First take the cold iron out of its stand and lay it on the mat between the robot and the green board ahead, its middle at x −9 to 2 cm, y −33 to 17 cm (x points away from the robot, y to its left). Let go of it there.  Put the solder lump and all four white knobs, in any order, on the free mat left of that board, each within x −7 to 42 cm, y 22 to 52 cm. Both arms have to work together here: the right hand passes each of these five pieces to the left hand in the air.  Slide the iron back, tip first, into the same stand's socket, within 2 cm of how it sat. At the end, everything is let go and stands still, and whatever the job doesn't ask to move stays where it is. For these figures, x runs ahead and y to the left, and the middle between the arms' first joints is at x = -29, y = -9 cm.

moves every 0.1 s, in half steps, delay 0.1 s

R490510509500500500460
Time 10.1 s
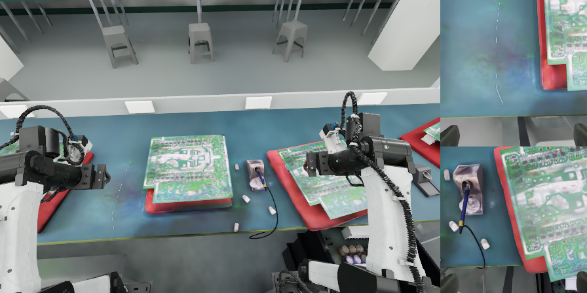C550 R584637336496588548600503503094 L407637327499589545600501502094

R482522519498500499460
R455552543496500499460
R433574563496500499479
R411598574496504499489
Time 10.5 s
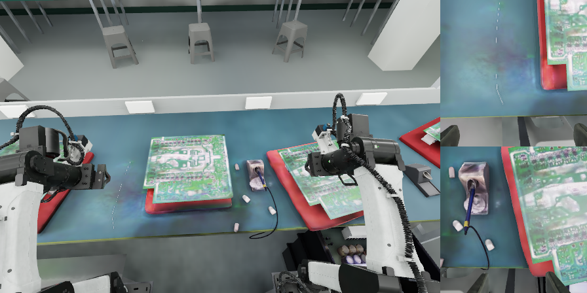C550 R576643339493589544600504508035 L407637327499589545600501502094

R402606577501508496500
R398606569508512496500
R399602561512514496500
R421592554514516497500
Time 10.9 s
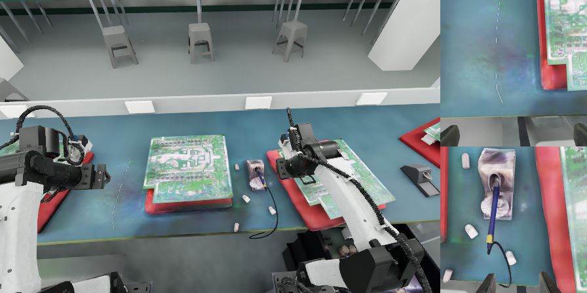C550 R557663346492592539599503512035 L407637327499589545600501502094

R437584550516516497500
R467560543515516499500
R482540538513512498500
R495514530513510498500
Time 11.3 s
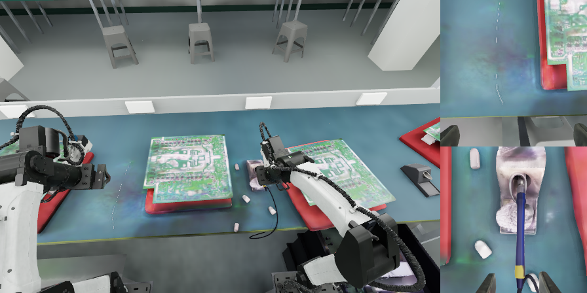C550 R549676350494591541600503509035 L407637327499589545600501502094

R501504522510508497500
R502504511506506496500
R504504508504506495500
R504504506504504495500
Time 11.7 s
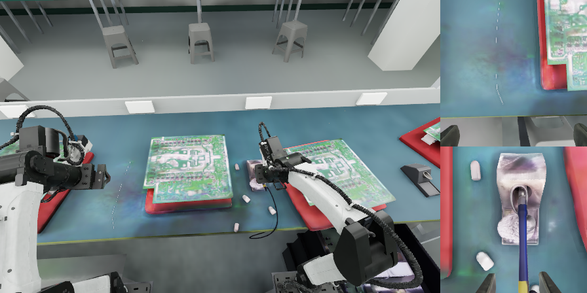C550 R548676352493590544600504507035 L407637327499589545600501502094

R505506504501504496500
R506506502
R504506501
R502504501
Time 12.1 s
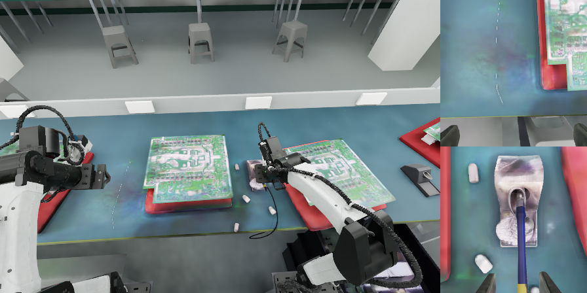C550 R549677352495589545600502506035 L407637327499589545600501502094

hold
hold
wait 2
R498510506500498500500
R495520513499494502500
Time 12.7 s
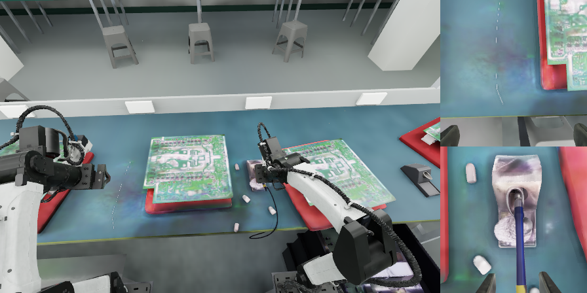C550 R549677353496589545600502506035 L407637327498589545600501502094

R497536520497494501500
R499542525497494501500
R498536523497494503500
R499528521499494504500
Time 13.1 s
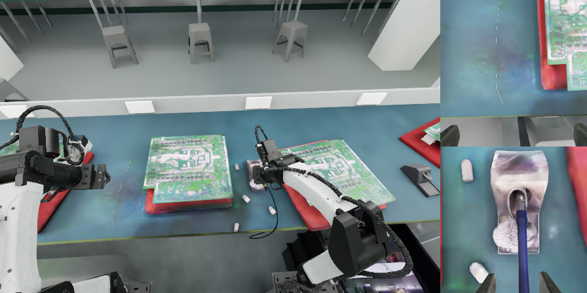C550 R548684355497590543600500507035 L407637327498589545600501502094

R500520519501496504500
R498520516501494504500
R498520512498494506500
R500518511498496506500
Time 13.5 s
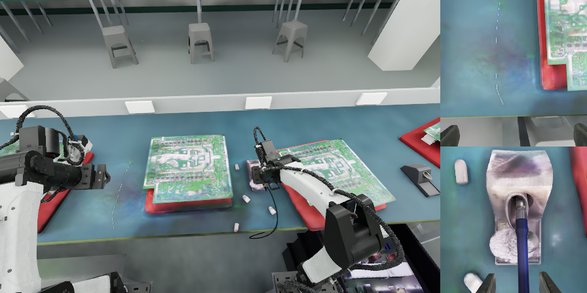C550 R548687357497590543600500507035 L407637327498589545600501502094

R501516509498496506500
R502516507499498504500
R501516504
R501512503
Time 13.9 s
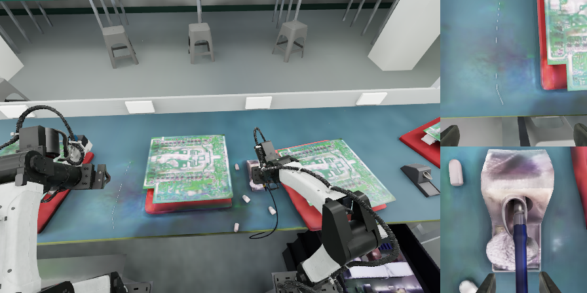C550 R549690358498590543600500506035 L407637327498589545600501502094

R501506503
hold
hold
hold
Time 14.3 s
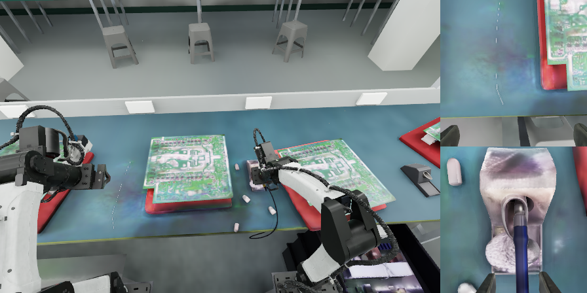C550 R549690358497590543600500506035 L407637327498589545600501502094

hold
hold
hold
R496502499
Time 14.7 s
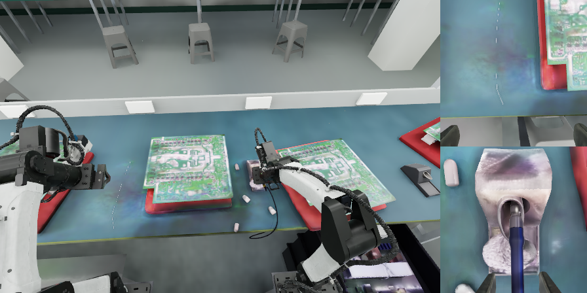C550 R549691359497590543600500507034 L407637327498589545600501502094

hold
hold
hold
hold
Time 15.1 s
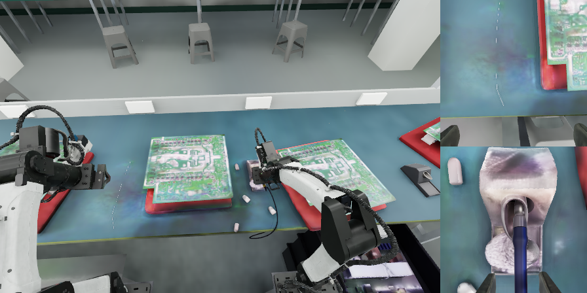C550 R549691359496590542600501508034 L407637327498589545600501502094

hold
R502500501498502499465
R502500501498502499466
R500500500499502502487
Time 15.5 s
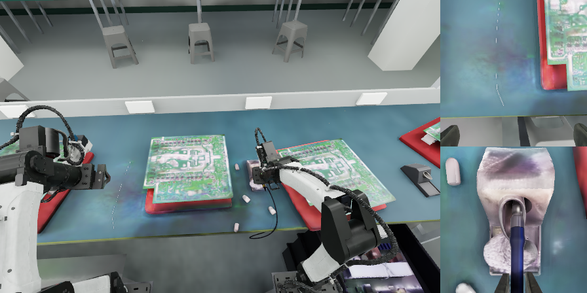C550 R549691359496590542600501507012 L407637327498589545600501502094

R496500499499500502488
R496498499500500500488
hold
R497496497496500501490
R498492495494500500490
R499482485487500500490
R499474474481500500490
R500462453481502500490
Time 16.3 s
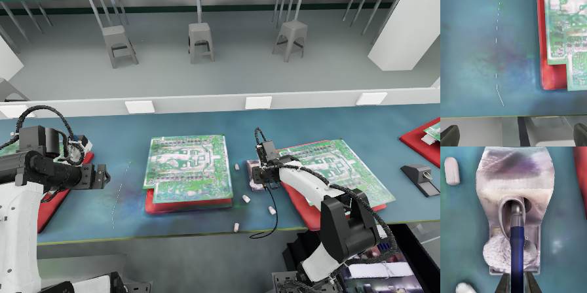C550 R549690358496592539600501507012 L407637327498589545600501502094

R504452437482502498490
R508444418488502498490
R511430400490502498490
R504420384497496501490
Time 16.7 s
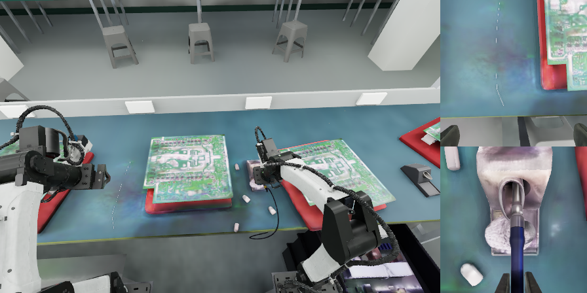C550 R550685351497594534600501506012 L407637327498589545600501502094

R499426379500490500490
R478438367506472500490
R459446362511458500490
R427458361518442502490
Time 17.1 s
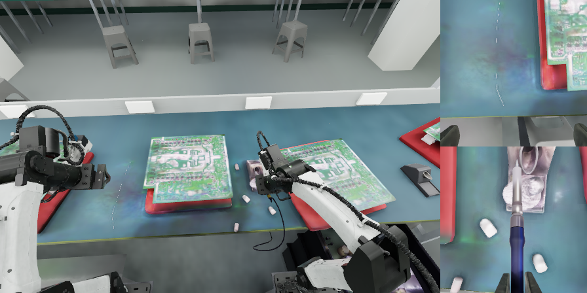C550 R545674334489592538598503519012 L407637327498589545600501502094

R405466370523432506490
R385482388527432508490
R373490409528436510490
R359494436533444514490
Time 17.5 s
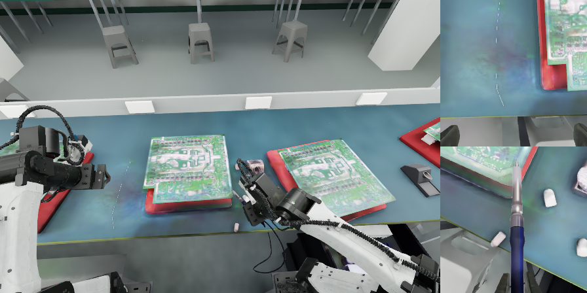C550 R525673312470589535582505558012 L407637327498589545600501502094

R350492456535450521490
R339498474534456523490
R332502484534458525490
R322504493535458527490
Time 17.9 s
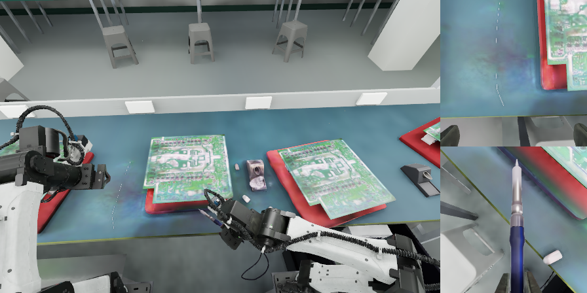C550 R502678302455584531561503579012 L407637327498589545600501502094

R316500497533458531490
R314496507533458533490
R310484514531456539490
R314472526527454542490
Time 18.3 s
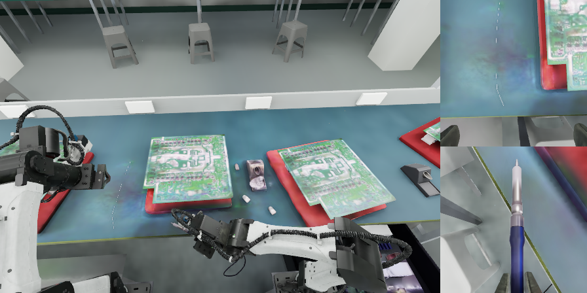C550 R479690301448581527542497591012 L407637327498589545600501502094

R325470532525452543490
R348476545524450539490
R369482557523452536490
R395488566521458531490
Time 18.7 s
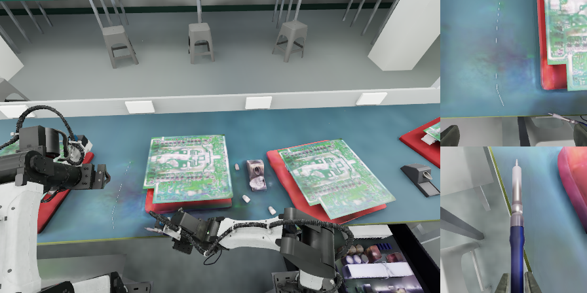C550 R459698306435574518521495598012 L407637327498589545600501502094

R410490565520464528490
R428490553518472526490
R438490548516478525490
R449486541515486523490
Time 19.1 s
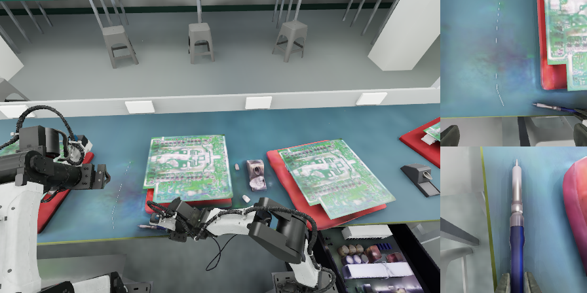C550 R451706314431572510509494599012 L407637327498589545600501502094

R457486537513490522490
R465490532513494517490
R471494528512496515490
R475494527510498512490
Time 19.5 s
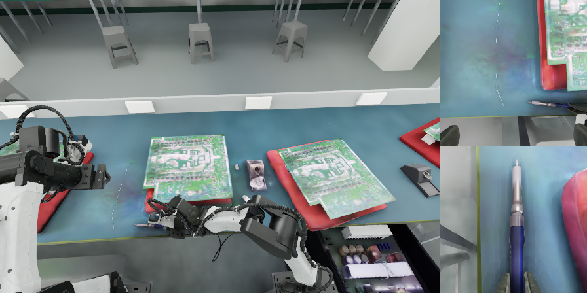C550 R448707316428568510506493600012 L407637327498589545600501502094

R478494524509498512490
R481492523507498509490
R484492522507498509490
R484492522507498509490
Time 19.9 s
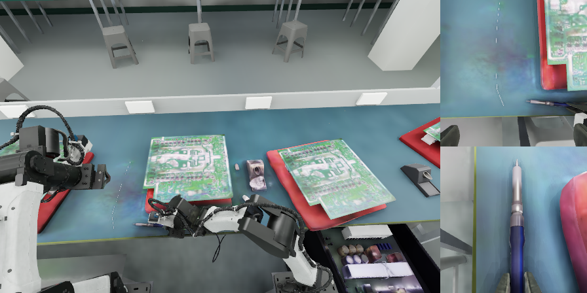C550 R448707317427567510506492600012 L407637327498589545600501502094

R484492520508498507490
R484492520508500507490
R488492517506500506490
R488492515506500506490
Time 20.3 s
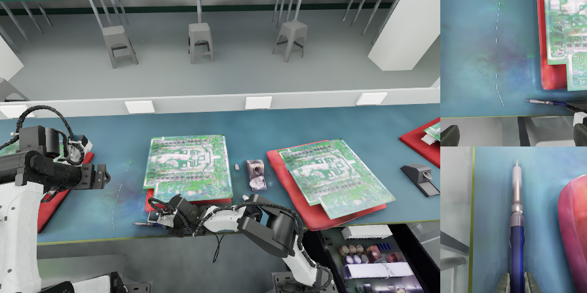C550 R447708317426566510505491599012 L407637327498589545600501502094

R489492513504500506490
R492492510
R496494505
R497496501
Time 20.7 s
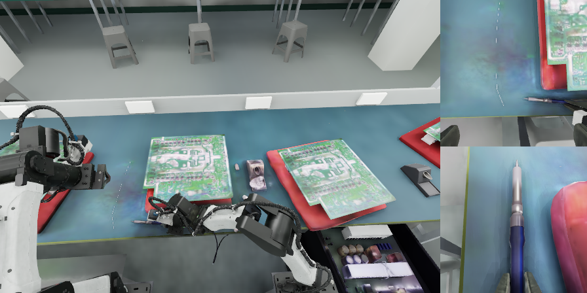C550 R446707319424564511506489599012 L407637327498589545600501502094

hold
hold
hold
hold
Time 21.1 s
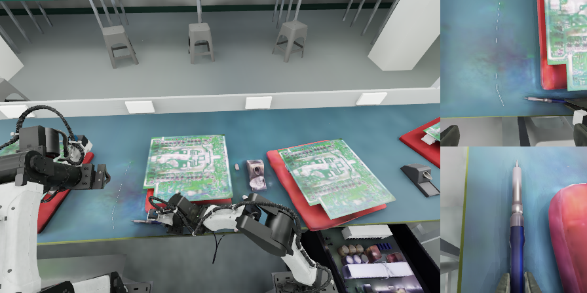C550 R446707319424564511506489599012 L407637327498589545600501502094

hold
hold
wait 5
R501500498500500500516
R501500498500500500516
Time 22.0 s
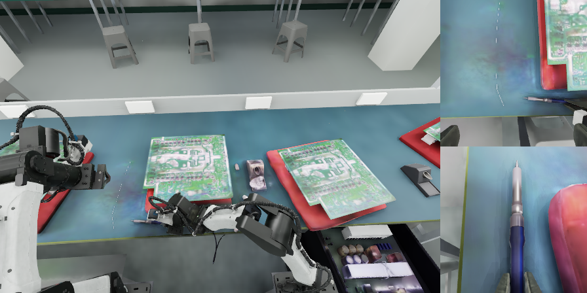C550 R446707319424564511506489599014 L407637327498589545600501502094

R501500498500500500513
R501496498
R501494498
R500494500
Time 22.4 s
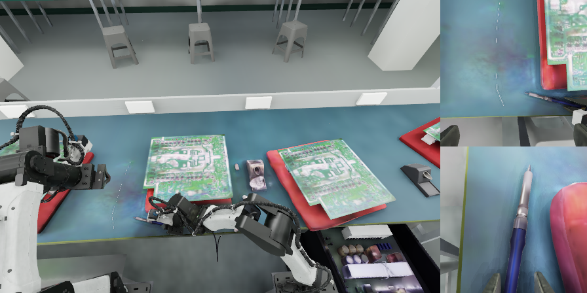C550 R446707319424564511505489599027 L407637327498589545600501502094

R503486497
R506478494
R514458486
R521436478
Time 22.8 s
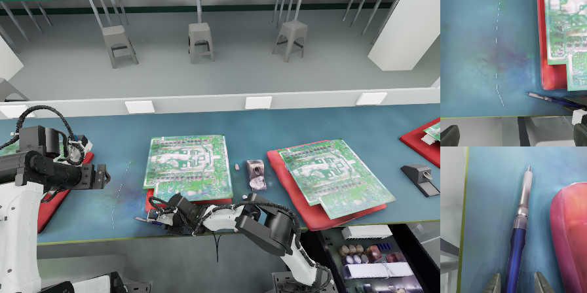C550 R446707319424564511505489599027 L407637327498589545600501502094

R537420473491510495514
R557416472484520490514
R585444476464542481507
R610480478450558469500
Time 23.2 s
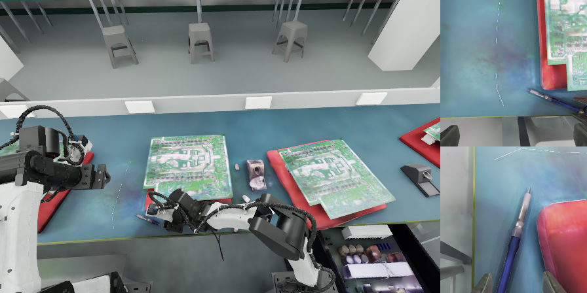C550 R449693318423562513512494599040 L407637327498589545600501502094

R634514483438576460500
R650528484431590456500
R667530484432600454500
R676522483435608455500
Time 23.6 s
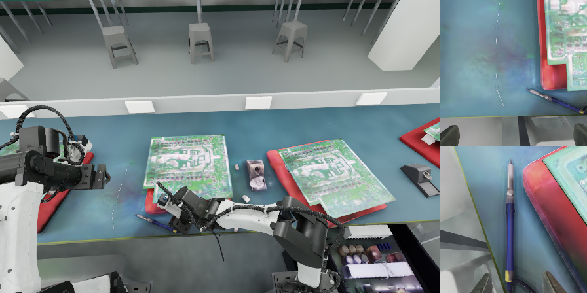C550 R464692315438577516546519587040 L407637327498589545600501502094

R687514483442614455500
R697510480446618455500
R704506472453620453500
R712502466458622451500
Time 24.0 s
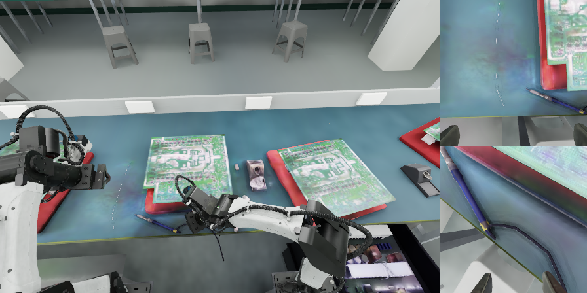C550 R485691313459589520584529545040 L407637327498589545600501502094

R708506460467618450500
R704510459473612450500
R676528462482590455500
R650540467487572459500
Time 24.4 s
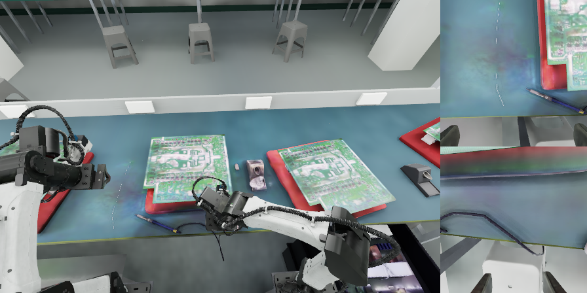C550 R506690308482596520598520493040 L407637327498589545600501502094

R613544475493546468500
R583538483497528473500
R564522487501516479500
R552510491502510482500
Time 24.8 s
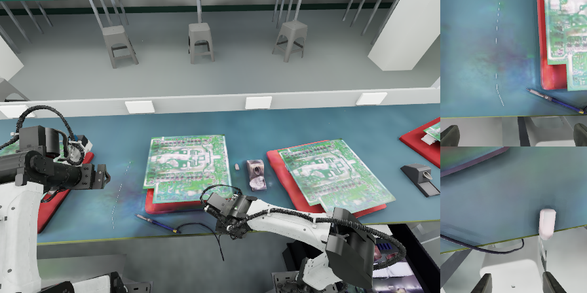C550 R514696305493598517596512476040 L407637327498589545600501502094

R547506494502508484500
R547504494504506484500
R544504495504506484500
R546504496504504484500
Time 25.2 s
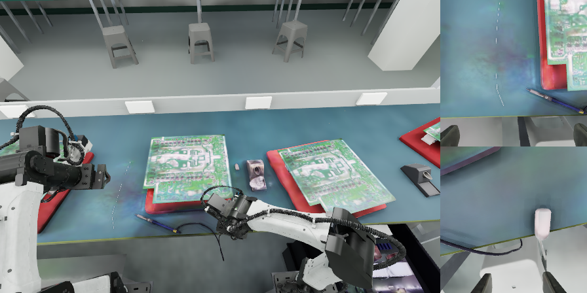C550 R515696305494598518596511475040 L407637327498589545600501502094

R540502495503504486500
R532498494500502487500
R524498494499502491500
R515500493498500493500
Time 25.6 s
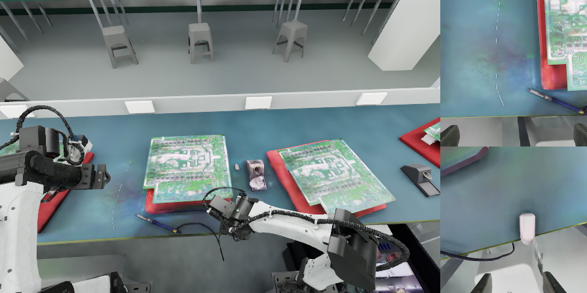C550 R518697305499598520596507473040 L407637327498589545600501502094

R508500495
R503500497
hold
hold
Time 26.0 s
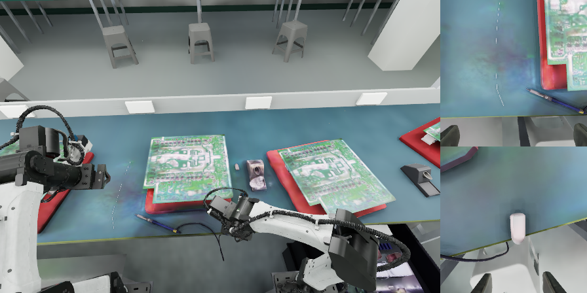C550 R520696305501598519596505473040 L407637327498589545600501502094

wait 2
R498516510
R500532519499496504500
R499544527
R491546531500494506500
R481542529502494507500
